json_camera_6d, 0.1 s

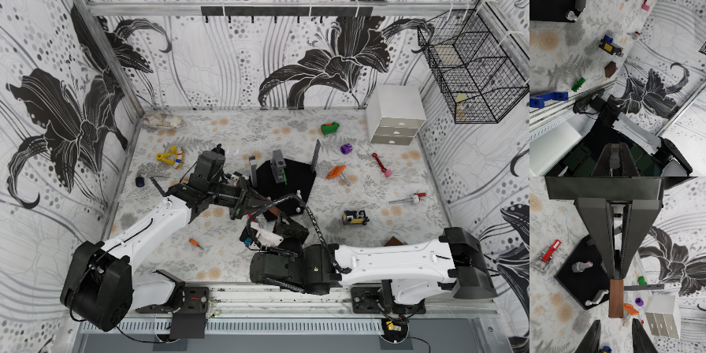R 41 114 735, -17 -54 83, 36 -81 -46, 29. L 2 75 776, 92 22 33, 36 -82 -45, 5. Camera 903, -1 -52 -86
{"right": {"position": [0.041, 0.114, 0.735], "rotation": [-0.918, -0.219, -0.331, 0.359, -0.814, -0.456], "gripper": 0.029}, "left": {"position": [0.002, 0.075, 0.776], "rotation": [-0.173, -0.534, 0.827, 0.360, -0.816, -0.452], "gripper": 0.005}}

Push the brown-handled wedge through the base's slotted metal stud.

{"right": {"position": [0.040, 0.114, 0.736], "rotation": [-0.918, -0.217, -0.332, 0.358, -0.814, -0.457], "gripper": 0.030}, "left": {"position": [0.002, 0.075, 0.776], "rotation": [-0.173, -0.535, 0.827, 0.360, -0.816, -0.453], "gripper": 0.000}}
